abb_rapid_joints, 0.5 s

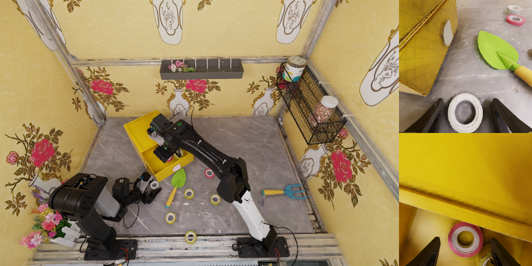R joints 49 130 138 -73 -1 -3, 343 93 190, 25 33 -91, 79 -62 -1, 63. L joints -11 100 6 62 30 17, 273 169 11, 62 -63 -47, -71 -70 0, 65. Camera -131 -62 885, 65 0 -76, -1 -100 -2
T_ROB_R: MoveAbsJ [48.6,130.2,137.6,-73.0,-1.5,-2.7], vmax, fine, tool0;
T_ROB_R: g_MoveTo 63.0;
T_ROB_L: MoveAbsJ [-11.1,100.0,5.9,61.7,30.3,17.5], vmax, fine, tool0;
T_ROB_L: g_MoveTo 64.7;

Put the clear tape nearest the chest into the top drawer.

T_ROB_R: MoveAbsJ [48.5,126.0,133.1,-71.2,-1.5,-2.7], vmax, fine, tool0;
T_ROB_R: g_MoveTo 60.4;
T_ROB_L: MoveAbsJ [-11.4,101.3,6.6,62.8,29.5,17.0], vmax, fine, tool0;
T_ROB_L: g_MoveTo 54.5;
